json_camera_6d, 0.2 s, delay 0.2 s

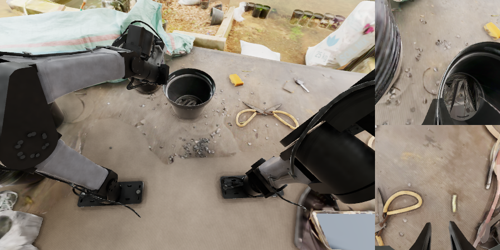R 467 2 505, 34 28 90, 42 81 -41, 26. L -86 -182 602, 36 -10 93, 92 19 -34, 3. Camera 555, 1 -52 -85
{"right": {"position": [0.467, 0.002, 0.505], "rotation": [0.840, -0.519, -0.155, 0.423, 0.807, -0.412], "gripper": 0.026}, "left": {"position": [-0.086, -0.182, 0.602], "rotation": [0.140, -0.977, -0.159, 0.922, 0.188, -0.338], "gripper": 0.003}}

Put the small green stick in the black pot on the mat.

{"right": {"position": [0.469, 0.042, 0.513], "rotation": [0.891, -0.449, -0.075, 0.361, 0.798, -0.482], "gripper": 0.026}, "left": {"position": [-0.087, -0.184, 0.601], "rotation": [0.136, -0.978, -0.159, 0.922, 0.184, -0.340], "gripper": 0.000}}
